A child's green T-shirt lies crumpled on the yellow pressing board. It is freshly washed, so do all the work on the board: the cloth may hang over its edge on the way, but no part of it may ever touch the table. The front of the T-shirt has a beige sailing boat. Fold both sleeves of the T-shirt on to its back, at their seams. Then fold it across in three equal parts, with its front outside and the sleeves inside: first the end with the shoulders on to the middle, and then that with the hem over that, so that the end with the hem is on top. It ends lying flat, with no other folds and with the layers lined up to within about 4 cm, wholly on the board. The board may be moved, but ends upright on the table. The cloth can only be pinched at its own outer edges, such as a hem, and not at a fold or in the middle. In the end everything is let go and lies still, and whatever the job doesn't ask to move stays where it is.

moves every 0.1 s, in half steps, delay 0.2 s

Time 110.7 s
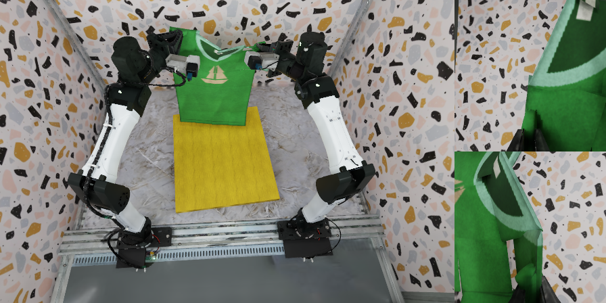C561 R520622414436509577515404523012 L462612414553490584494599516011

R487478581559520479490 L477506561
R495488562546518484490 L486508546
R495494559533516491490 L487508542
R496500554521516493490 L488508539
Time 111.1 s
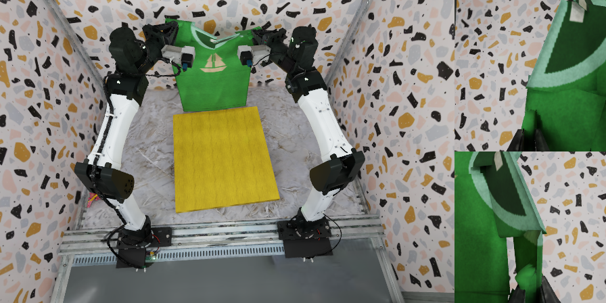C561 R516618423439495579506400498012 L459611422553488584494598518011

R494506557516514497490 L484506540
R495506552512514497490 L484514540495502497490
R500504545510512498490 L488520538493502497490
R501498541510512500490 L489522535491502498490
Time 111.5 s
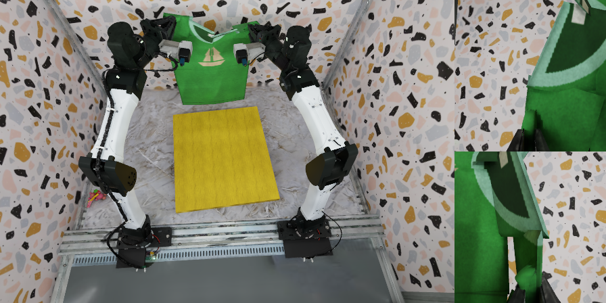C561 R514618429440490579502401489012 L457609426554486583495598520011

R500498539510512500490 L489518533493502497490
R500502539508512500490 L488516531493502497490
R499508541506512499490 L488518531491500498490
R502510538506512499490 L490520529491500498490
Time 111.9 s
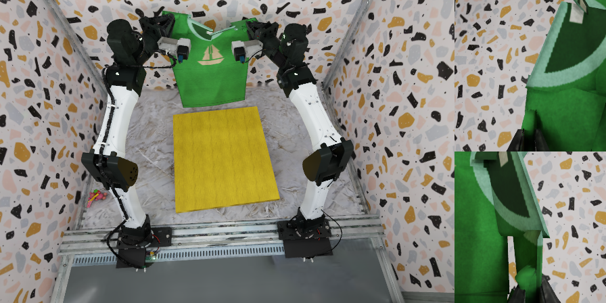C561 R513617432440488579501401486012 L456610429554486583495598520011

R503510532504512499490 L493522524491500498490
R506512527504512499490 L494522520491500498490
R506510525504512501490 L494522518491500498490
R508510525502512502490 L494522518491500498490
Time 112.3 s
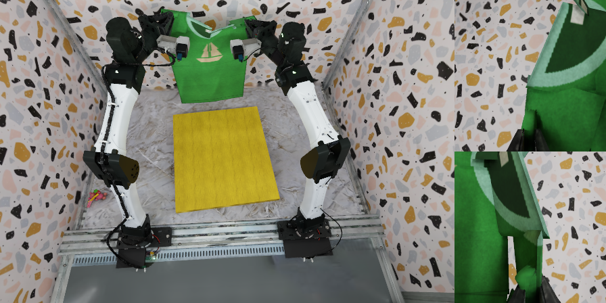C561 R512617433440487579501401485012 L455609431554486583495598520011

R508510525502512502490 L494522518491500498490
R505512523502510500490 L496520517493500497490
R504510518502508500490 L498514511
R502504510 L499504504
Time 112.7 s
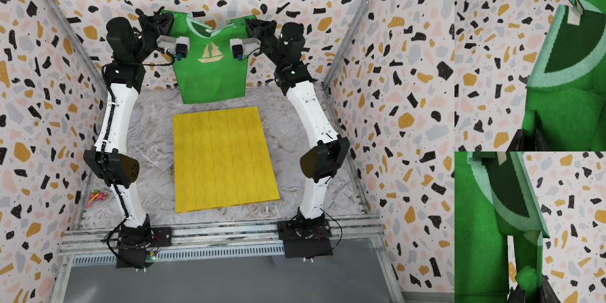C561 R512618435442486581501401484012 L455611432555487583495598518011

R502496502
R502496498 L500496498
L500496498
hold
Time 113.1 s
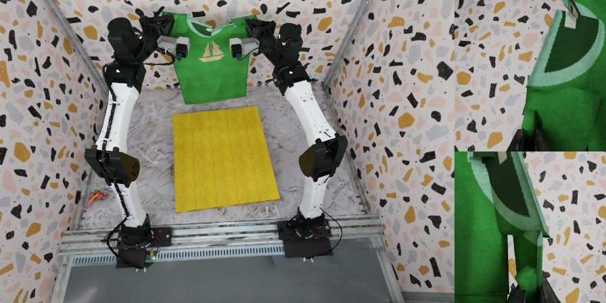C561 R513619437445486582500401483012 L454613433554489583496599516011

hold
hold
hold
hold
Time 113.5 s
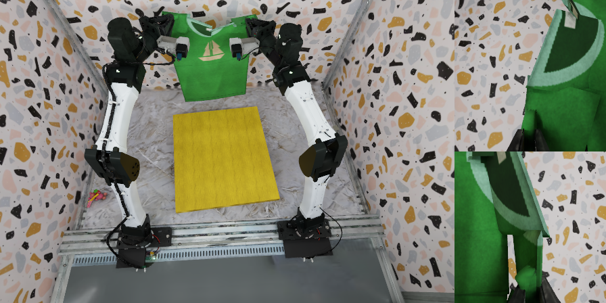C561 R513618437445485582500402483012 L454613433554489583496599516011

hold
hold
hold
hold
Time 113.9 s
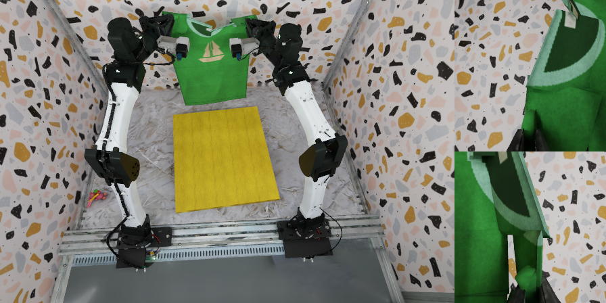C561 R513619437445486582500401483012 L454613433554489583496599516011

R499496496
R499496496
R499496496
R499496496
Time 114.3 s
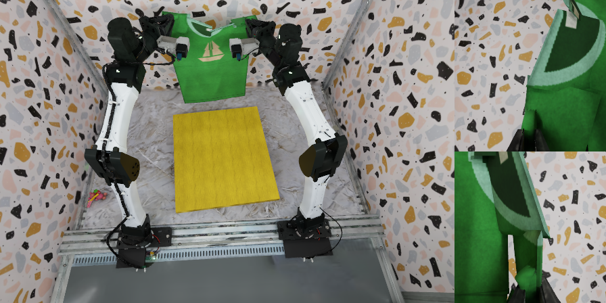C561 R513619437445486582500401483012 L454613433554489583496599516011

R500496498
R502496498
R502496498
R502496498
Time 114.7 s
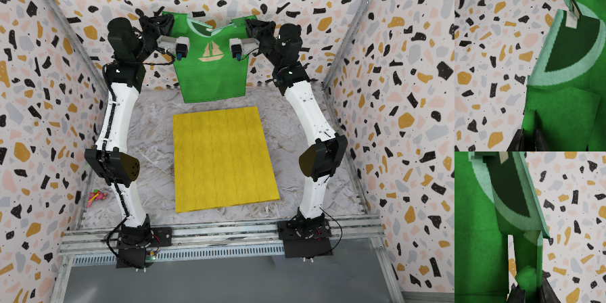C561 R513619437445486582500401483012 L454612433554488583496599516011

R502496498
R502496498
hold
hold
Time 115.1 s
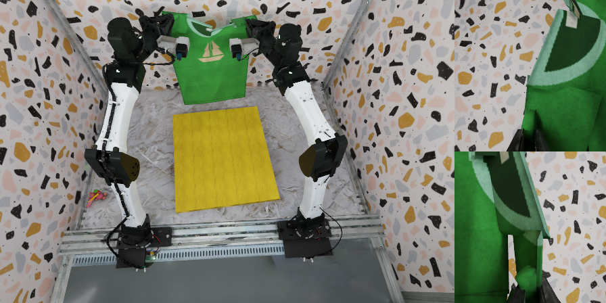C561 R513619437445486582500401483012 L454612433554488583496599517011

R502496498
R502496498
R502496498
R502496498
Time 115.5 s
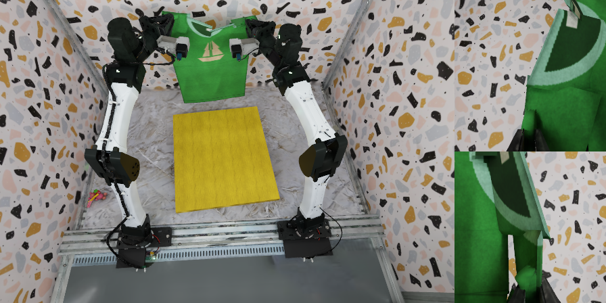C561 R513619437445486582500401484012 L454612433554488583496599517011

R502494498
R502496498
R502496498
R502496498
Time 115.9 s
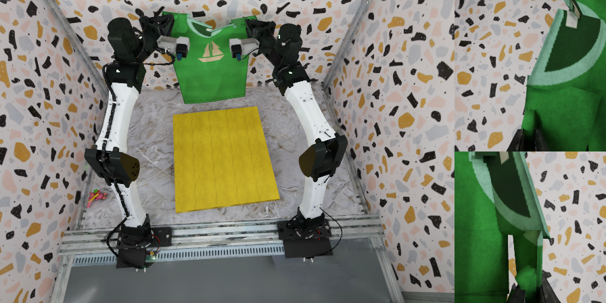C561 R513619437445486582500401484012 L454613433554488583496599516011

R500496498
hold
hold
hold
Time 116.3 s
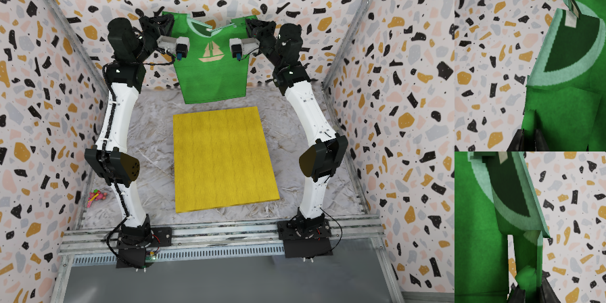C561 R513619437445486582500401483012 L454613433554488583496599516011

hold
hold
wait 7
R501528487489498498490 L502522483489500498490
R505556474479498498490 L503544469479500498490
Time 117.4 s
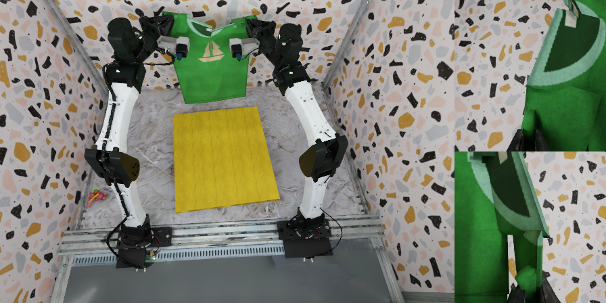C561 R513619437445486582500401483012 L454613433554488583496599516011

R506582464470500496490 L506560454472500496490
R504564472477500497490 L502532463481500496490
R504552462475500497490 L505522450480500494490
R506548454471500498490 L510522436476500493490
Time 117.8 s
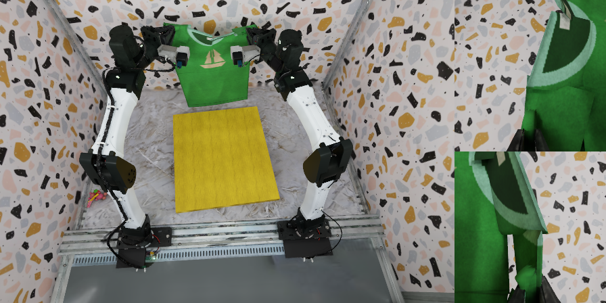C561 R513625432444493583498400491012 L454621429554497584495600507011

R510556436464502496490 L515538421465498491490
R510544451471502498490 L515526437472498492490
R512544450470504496490 L511526438472498492490
R514554452466504495490 L508538437468498493490
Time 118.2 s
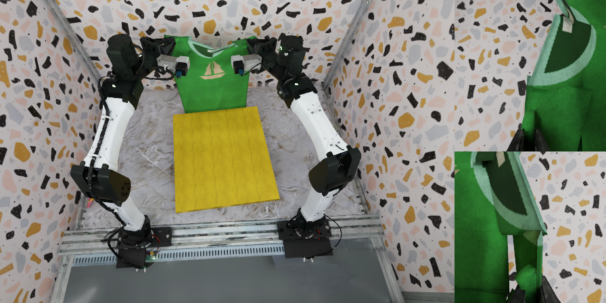C561 R514628424443503582497400501012 L455623419555504584497600498011

R512570444460504495490 L513554428462498494490
R511562459466504495490 L512542442468498495490
R512562454466506495490 L511542440468498495490
R512568452464506494490 L509550439466496495490
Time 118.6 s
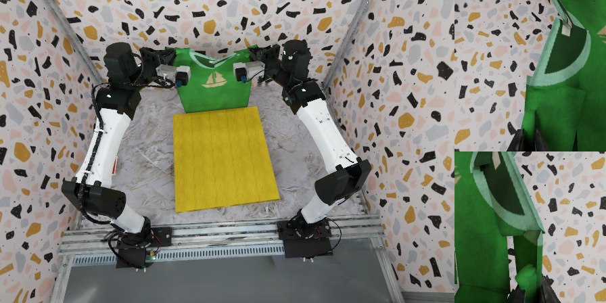C561 R515629414443512581496401512012 L457626408555512583499599487011

R512578444459504493490 L513566428460498495490
R511566457466504493490 L510552443466498495490
R515570456466504493490 L508552443468498495490
R514578452464506494490 L509558441466496495490
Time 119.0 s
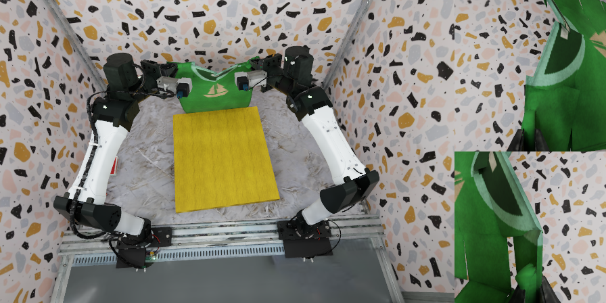C561 R516633405443522579495403524012 L458631397555521581501597475011

R514588442461504492490 L513574431462498496490
R511574457468504493490 L511556448469498497490
R513574458470504494490 L510556451470496496490
R515584456468504495490 L511564448470496494490
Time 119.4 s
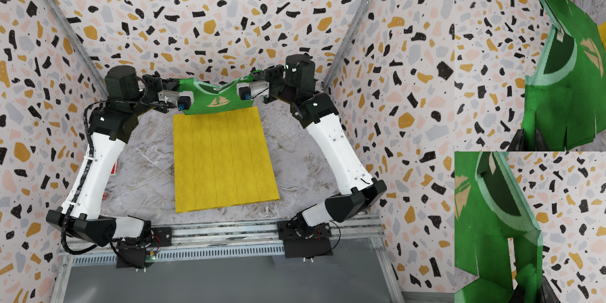C561 R518638396444533576493407535012 L460637387556529578502593464011

R517596447466504493490 L515580439466496495490
R518596443466504493490 L514580435466496495490
R518594441468504493490 L515576439469496497490
R517596445470504494490 L514574444470496496490
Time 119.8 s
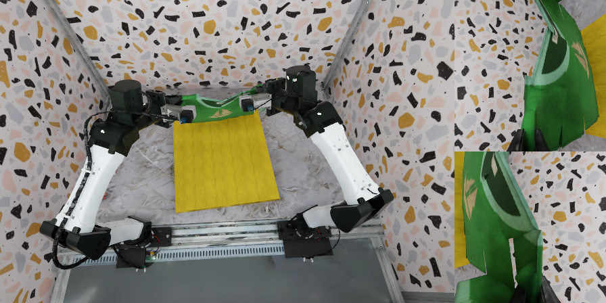C561 R520646388445542572492411546012 L462645378556537574503588454011

R518598445472504494490 L515578446473496498490
R519600447472504494490 L515580446475494497490
R518592451476504495490 L513574448477494497490
R517592449478504495490 L513570450481494498490
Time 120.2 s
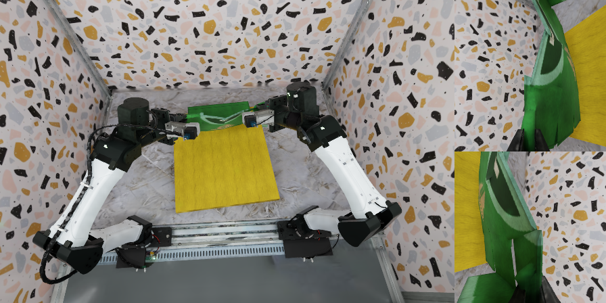C561 R522656377446550567491417554012 L464656367557544569504583444011

R519594447480504494490 L514568452483494498490
R518586453483504496490 L513562458487494497490
R521586454483504496490 L516558460489492496490
R521588454485504495490 L518558459491492496490
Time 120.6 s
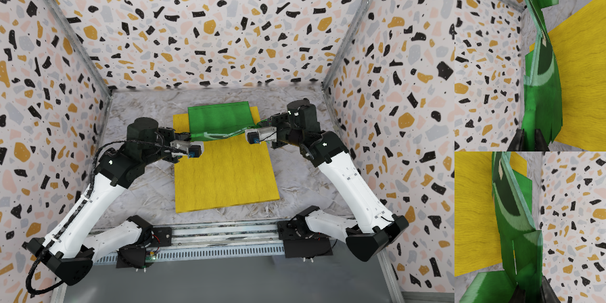C561 R525667368446555564490421560012 L467667357557550565503578437011

R519586455485502495490 L518554461493492495490
R519586455487502497490 L517556464493490497490
R519586455489504496490 L517556466495490497490
R519588457489504496490 L517556467495490497490
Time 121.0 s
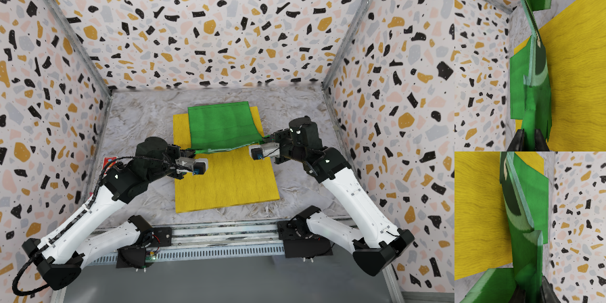C561 R528676359447558561489423563012 L470677348558552562503575434011

R511588459489504496490 L507560468495490497490
R505588460491504498490 L501560467497488495490
R500586463491504498490 L497554470499488494490
R495588466493506497490 L491556467499490496490
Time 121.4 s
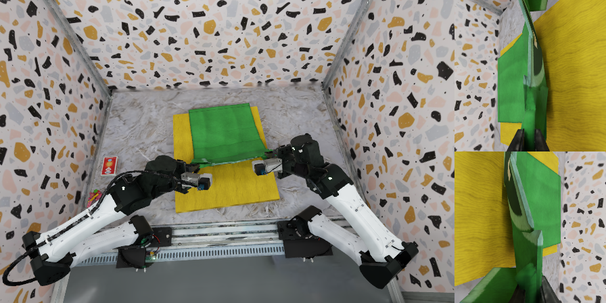C561 R531687351446559560489425565012 L472688340558554561502574433011

R489584468495508497490 L483558469499490496490
R488582474495510497490 L482554473499490496490
R487582476497512497490 L476558473502490498490
R484580481500516498490 L471558472502490498490
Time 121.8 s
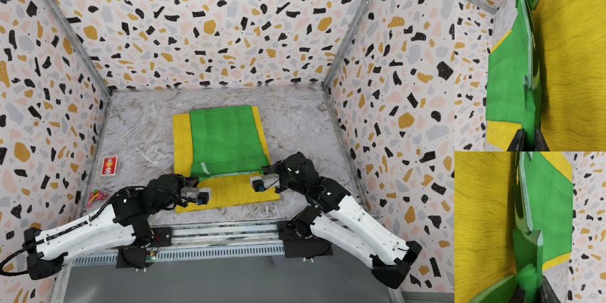C561 R528697342443559557487425564012 L471698333559553561503574433011

R484572483500516498490 L472554475500490500490
R486572485500518498490 L470558476500490502490
R488570484500518500490 L467562472499488504490
R494556493500516500521 L471552482497490505522
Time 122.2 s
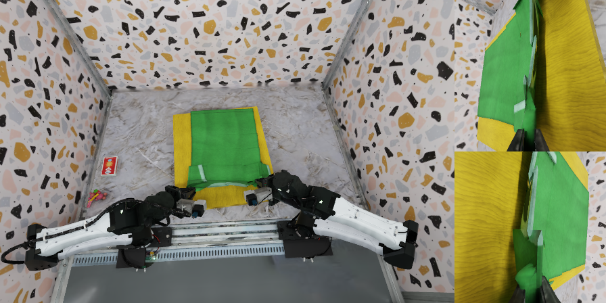C561 R524708335443560556485425565012 L468706327561550562505575434011

R503540505500516498521 L475534497497488507522
R511528512499516496517 L478514511499484504517
R511526512499512494500 L484512510499488504500
R512526510499510494500 L487512507499492506500
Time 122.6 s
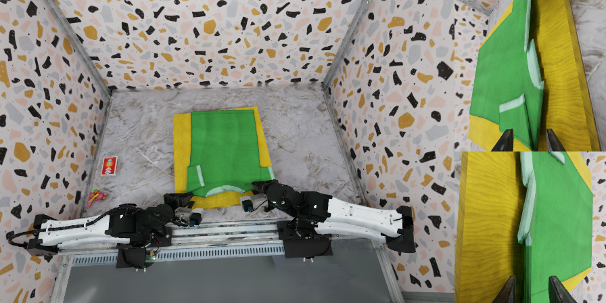C561 R521713333443558558488425565031 L466712323561549562506575434031

R510528506498506492500 L489514505499494506500
R522504489500504492500 L487504499499496506500
R533476472501502494500 L486496493499496506500
R534444478494510499500 L487472497493498514500
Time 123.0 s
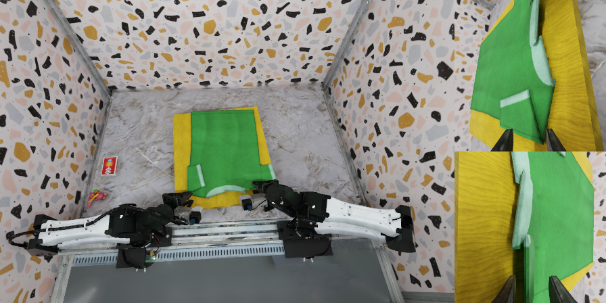C561 R522714333446559560490425565031 L464712324559550564508575434031

R534424497486522503500 L488446501488500521500
R536428515479534507500 L489434507479502527500
R539452518474538502500 L490448500472508533500
R543476519471540500500 L487468495463512537500
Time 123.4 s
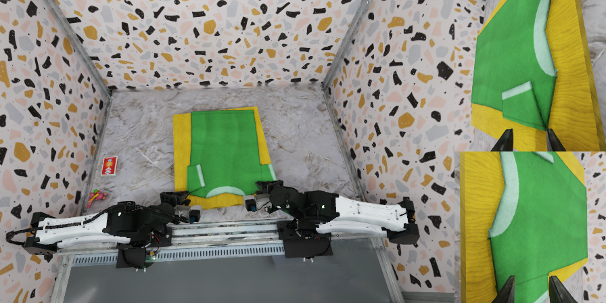C561 R524705330445559560495427568031 L462708324553556564504573432031

R541484518472538504500 L485478487457514538500
R541496518473538506500 L481482488454512531500
R539502518473538508500 L477486487450510525500
R534508517474538510500 L471494488449504518500
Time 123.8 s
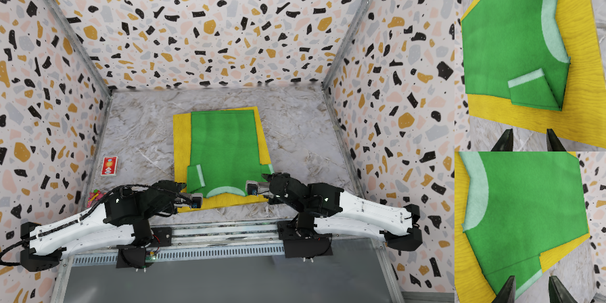C561 R529699335457564564513435574031 L459701327540573555496561421031

R531512518474538512500 L472498486447502512500
R528514516476538513500 L476504485447500501500
R528512516476538513500 L478504484448498495500
R526512515479538515500 L482504485450494487500
